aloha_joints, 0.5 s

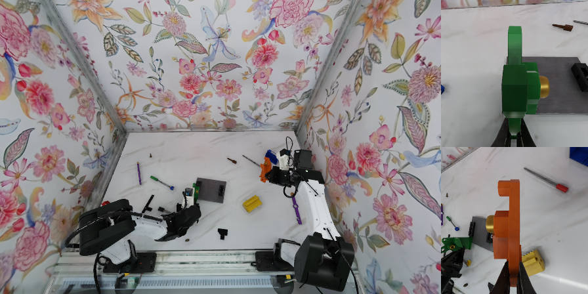R joints -12 70 57 -48 -32 5, 298 -274 190, 50 43 -75, 1 -87 -50, 8. L joints -63 95 25 27 -44 -34, 253 68 49, 86 -15 -49, -17 -99 0, 8. Camera -120 -61 901, 64 0 -77, -1 -100 0
[-1.098, 1.665, 0.439, 0.467, -0.771, -0.591, 0.08, -0.206, 1.225, 0.989, -0.841, -0.553, 0.083, 0.09]

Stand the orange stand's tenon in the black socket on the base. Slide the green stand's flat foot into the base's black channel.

[-1.072, 1.682, 0.452, 0.488, -0.753, -0.565, 0.00, -0.206, 1.225, 0.989, -0.841, -0.553, 0.083, 0.00]
